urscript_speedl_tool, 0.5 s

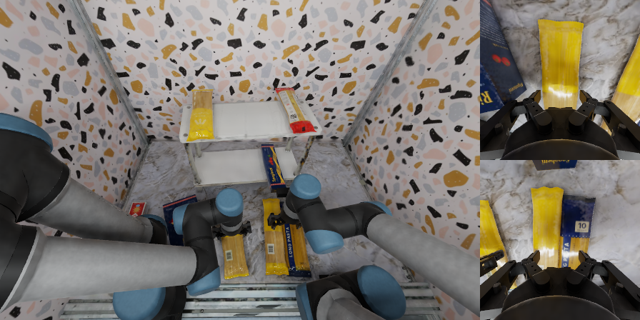R 186 725 278, 0 100 0, 100 0 3, 85. L -18 763 253, 0 100 0, 99 -1 15, 85. Camera 794, 1 77 64, 100 -2 0

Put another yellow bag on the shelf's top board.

speedl(in_tool([0.000, 0.000, 0.000, 0.00, 0.00, 0.00]), a=5) # right
rq_move(1) # right
speedl(in_tool([0.000, 0.000, 0.019, 0.00, 0.00, 0.00]), a=5) # left
rq_move(121) # left
